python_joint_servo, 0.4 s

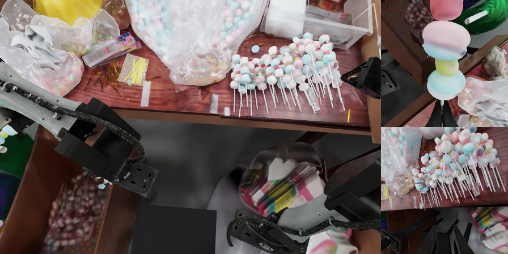R joints -15 104 105 -77 -32 -16, 391 -244 241, 34 46 -82, 16 -89 -43, 22. L joints 85 67 64 -74 -7 -77, -1 451 188, -10 25 -96, 30 93 21, 3. Camera -65 -25 814, 32 14 -94, 40 -92 0
right.servo_j([-0.269, 1.814, 1.840, -1.349, -0.562, -0.272])
right.gripper.move(0.022)
left.servo_j([1.488, 1.161, 1.124, -1.287, -0.118, -1.349])
left.gripper.move(0.003)

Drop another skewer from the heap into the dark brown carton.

left.servo_j([1.488, 1.161, 1.123, -1.289, -0.118, -1.349])
left.gripper.move(0.022)
